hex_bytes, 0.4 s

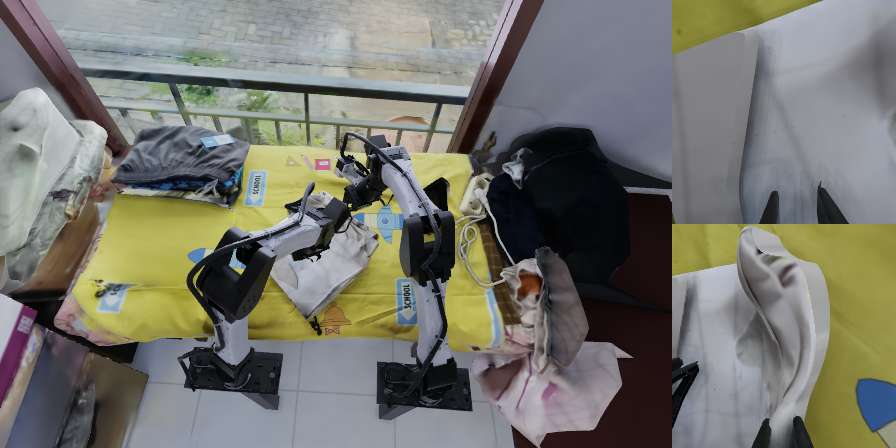R 42 884 579, -54 84 0, 68 44 58, 10. L -82 932 478, -30 90 31, 88 14 45, 21. Camera 976, 2 86 51, 100 -2 0

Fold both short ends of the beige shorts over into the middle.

7EB7477F97E67F4818ED58DF76F63771683D78BB5A
